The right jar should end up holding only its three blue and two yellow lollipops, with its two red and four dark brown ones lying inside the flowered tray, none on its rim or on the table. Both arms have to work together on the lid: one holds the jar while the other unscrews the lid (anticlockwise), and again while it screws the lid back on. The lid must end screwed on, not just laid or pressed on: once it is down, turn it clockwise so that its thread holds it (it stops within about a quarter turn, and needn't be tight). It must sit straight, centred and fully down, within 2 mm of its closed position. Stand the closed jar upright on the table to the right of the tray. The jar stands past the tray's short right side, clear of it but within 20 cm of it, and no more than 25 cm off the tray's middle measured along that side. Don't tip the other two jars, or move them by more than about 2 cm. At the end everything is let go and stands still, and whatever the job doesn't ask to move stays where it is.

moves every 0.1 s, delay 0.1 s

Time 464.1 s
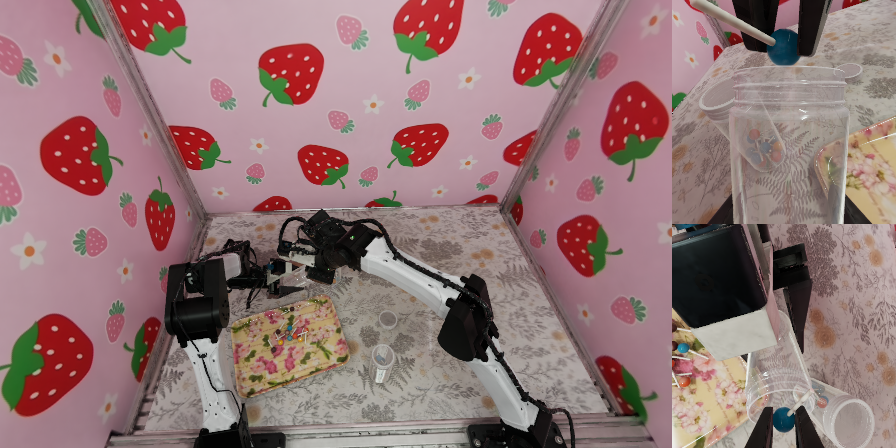C548 R481677364454583533521474594024 L474696368594528516507530405054

hold
hold
hold
R507492489
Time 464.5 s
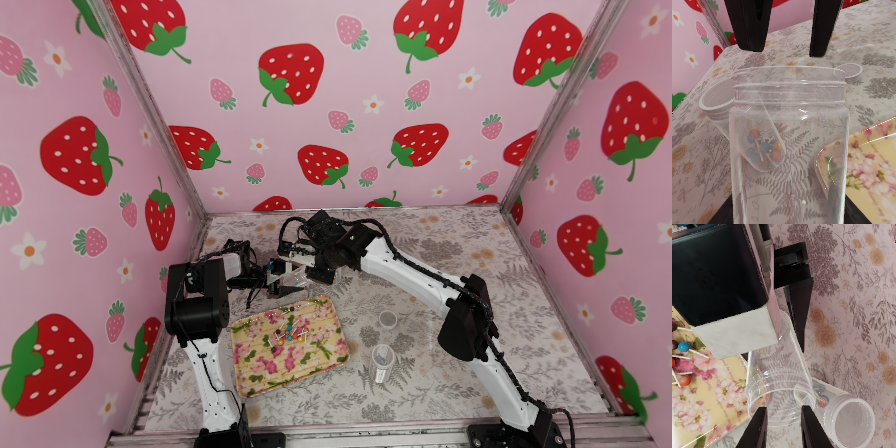C548 R481678364454583532521475594024 L474696368594528516507530405054

R512483477
R508495455497503500500
R497497438496505502500
R473511439492509504500
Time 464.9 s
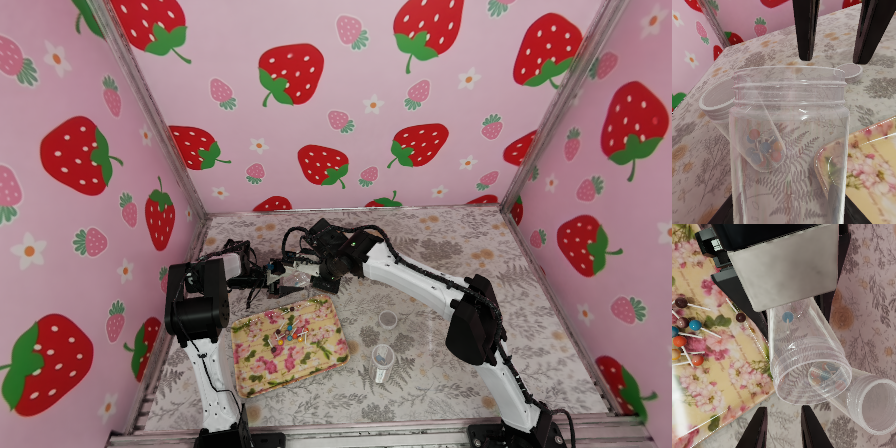C548 R486683353461588528520478596024 L474696368594528516507530405054

R456528449489514504500
R450544461485518503500
R451560466482521500500
R462555471482519498500
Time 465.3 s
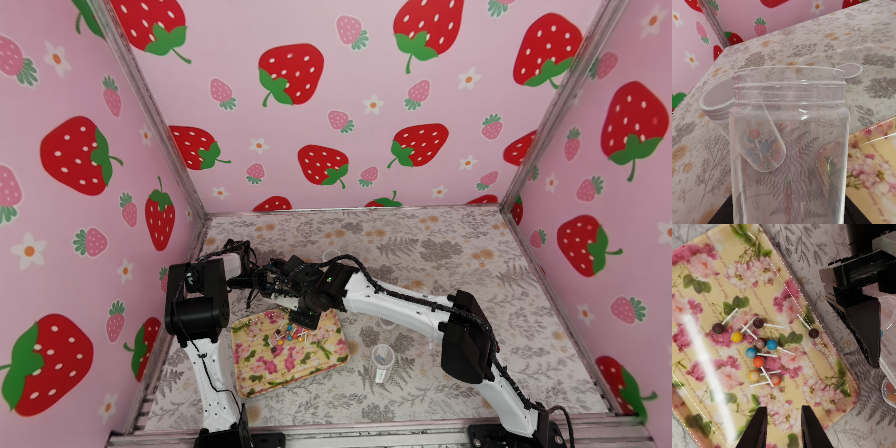C548 R468698334463591520531492595024 L474696368594528516507530405054

R472541474485517498500
R485517483490512500500
R495502491494508501500
R501496496496505501500
